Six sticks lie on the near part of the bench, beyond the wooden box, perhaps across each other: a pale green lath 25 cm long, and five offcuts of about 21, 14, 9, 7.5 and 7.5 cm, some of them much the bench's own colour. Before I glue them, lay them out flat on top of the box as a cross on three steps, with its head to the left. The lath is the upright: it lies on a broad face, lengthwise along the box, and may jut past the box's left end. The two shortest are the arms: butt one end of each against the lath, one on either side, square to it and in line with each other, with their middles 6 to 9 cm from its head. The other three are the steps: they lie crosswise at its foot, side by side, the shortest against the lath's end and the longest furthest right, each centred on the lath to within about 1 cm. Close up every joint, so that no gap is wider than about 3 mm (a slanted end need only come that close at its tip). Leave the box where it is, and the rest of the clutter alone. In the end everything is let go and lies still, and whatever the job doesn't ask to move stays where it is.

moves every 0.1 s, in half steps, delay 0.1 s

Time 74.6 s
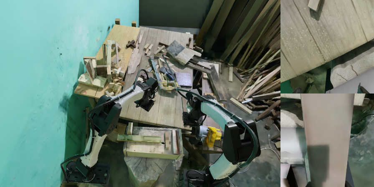C556 R569720341494600500599506491031 L513729382510597521581504441058

R493482436 L514526559513524504505
R489482419503500495490 L520532568515528504500
R492480445506500497490 L509526549509522507500
R494484444506502497490 L507526548509520507500
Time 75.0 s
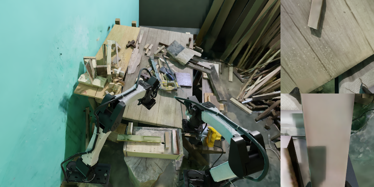C556 R566718330495600500600505493031 L517734389513596523573507432062

R495490434 L511524553511522507500
R491490421504502497490 L514530559513524506500
R494488446506502497490 L507526548509518505500
R494494444506504497490 L504524540507516507500
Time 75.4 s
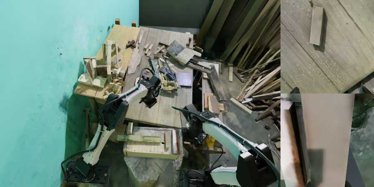C556 R564718317496600501600504495031 L521739395514596525564511424062

R493498434503504495490 L504518542509514505500
R491498422 L506518542509514505500
R497494448504506497490 L498518531507512505500
R501514467504508497490 L496516527507510505500
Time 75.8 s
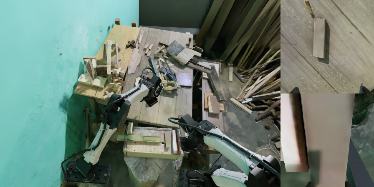C556 R561719306497600501600503497031 L523742399515595527559513420062

R503528479504506497490 L495512525506508503500
R503534481504504497490 L500508526506506503500
R502526488506504497490 L497508525505504503500
R501520492506504499490 L495508523505502503500
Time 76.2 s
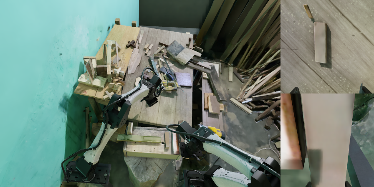C556 R561724302498600500600502496031 L524743401515595528556515419062

R502510498506504499490 L492508517
R504508501506502499490 L490508516
R503508506506502499490 L490506514
R503510506 L490508514503502504500
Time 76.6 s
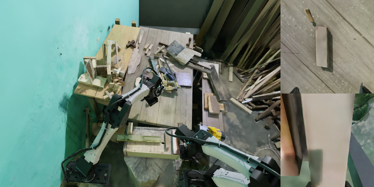C556 R561727300498600500600502495031 L525743402516595528555515418062

R505512505 L490508514
R505514503 L490508514
R506510503 L490508514
R505502503 L490506514
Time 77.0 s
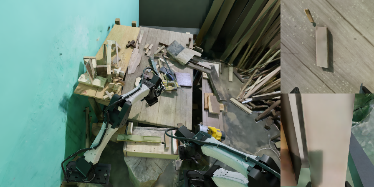C556 R561730301498600501600502494031 L525744402516595528555516418062

R505498505 L492504513
R503498506 L492504513
R503498506 L491504511
R505498505 L493504507
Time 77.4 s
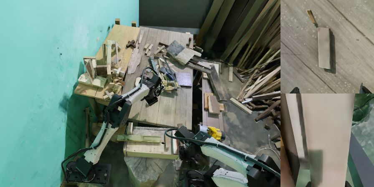C556 R561730300498600501600502494031 L524744403515595529554516418062

R503498506 L496502503
R503498504
hold
hold
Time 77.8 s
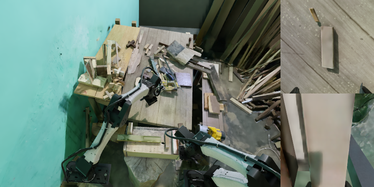C556 R562730301499600502600501494031 L523744404514595529554517418062

hold
hold
hold
hold
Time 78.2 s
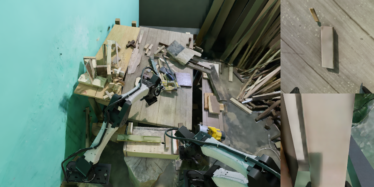C556 R562730301499600502600501494031 L523744404514595529554517418062

hold
R489500495
R479500491
R467500495
R464500499
R461498508 L503516506
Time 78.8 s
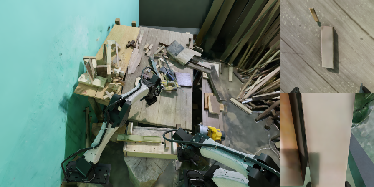C556 R559731299500600502600500496031 L523744404514595529554517418062

R453494513 L506534511
R447494513501504506490 L504558516
R447494511499502508490 L504568518
R451494509499502508490 L503560520
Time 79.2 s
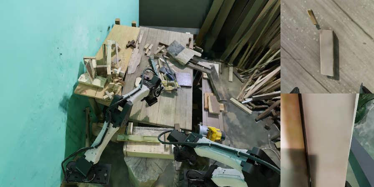C556 R556731300503600503600497494031 L524750405514595529554517418062

R455494508497500508490 L503546522
R458494506497500508490 L505532522
R460494506497500508490 L505524520
R462494503497500508490 L504522516
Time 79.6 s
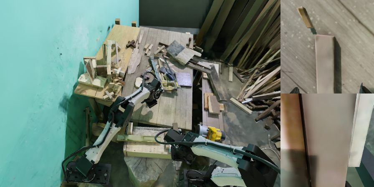C556 R553731301503600504600497494031 L525759407513595528554517418062

R464494503497500508490 L502520514
R468494502497498508490 L502514512
R468494502497498508490 L502512512
R466494503495498507490 L502512512
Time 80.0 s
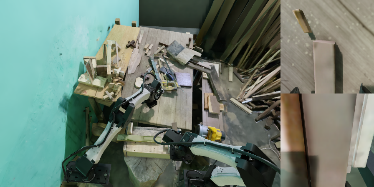C556 R551731301503600505600498493031 L526762408514595528554517418062

R466494501495498507490 L500514512
R466494501497498506490 L499518510
R468494500497498508490 L497514508
R470494502497498508490 L495508505
